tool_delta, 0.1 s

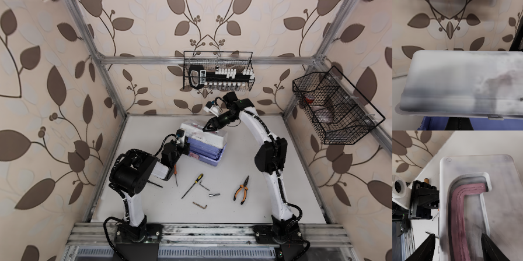R 52 685 580, -78 63 0, 43 54 73, 56. L -56 742 564, 42 12 90, 91 0 -42, 0. Camera 885, -1 77 64, 100 1 0

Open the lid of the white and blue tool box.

R519458448487503479501 L503500502499502500500
